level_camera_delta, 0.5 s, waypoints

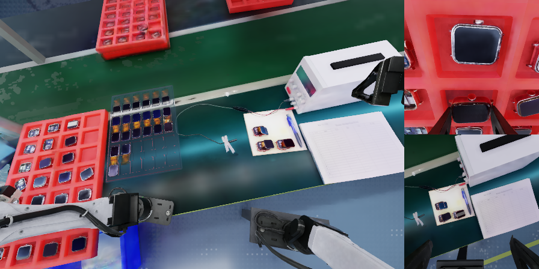R 308 250 171, 8 89 46, 99 -1 -16, 92. L -583 515 -75, 1 100 0, 99 -1 17, 45. Camera 547, -7 92 38, 100 7 0

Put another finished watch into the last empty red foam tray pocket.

R500500500500500500501 L500512500499500501490
